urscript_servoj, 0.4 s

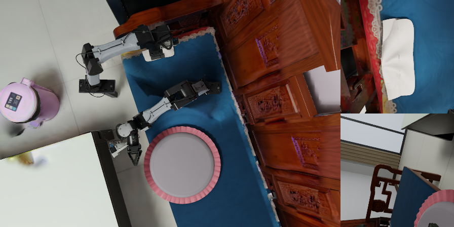R joints 122 118 76 30 -63 65, -401 45 215, -99 -10 -9, 6 27 -96, 54. L joints -67 109 106 -74 -6 13, 178 -56 186, 18 -15 -97, -97 -20 -15, 82. Camera -205 -127 1319, 4 0 -100, 2 -100 0
servoj([2.1300, 2.0509, 1.3346, 0.5227, -1.1008, 1.1281]) # right
rq_move(107) # right
servoj([-1.1637, 1.9078, 1.8516, -1.2992, -0.1068, 0.2326]) # left
rq_move(28) # left

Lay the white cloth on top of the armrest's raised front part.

rq_move(105) # right
servoj([-1.1553, 1.9456, 1.8581, -1.3137, -0.1211, 0.2111]) # left
